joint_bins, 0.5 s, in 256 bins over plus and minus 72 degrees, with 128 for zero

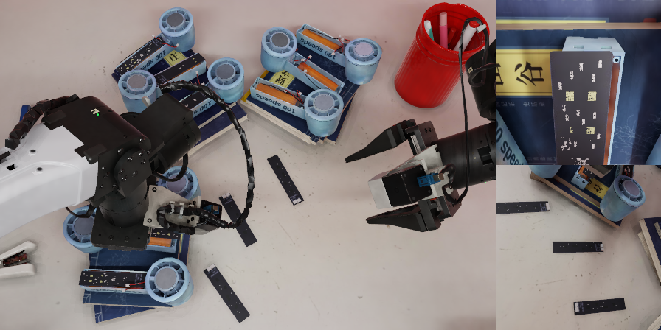R joints 7 77 63 -70 -49 -111, 220 -154 194, 0 76 -64, 87 32 37, 73. L joints -41 93 67 -68 -7 53, 211 148 88, 2 13 -99, -100 7 -2, 19. Camera -2 -3 711, 44 -2 -90, -2 -100 1

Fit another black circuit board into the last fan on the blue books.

128 128 128 128 128 128 202 128 128 128 128 128 128 0
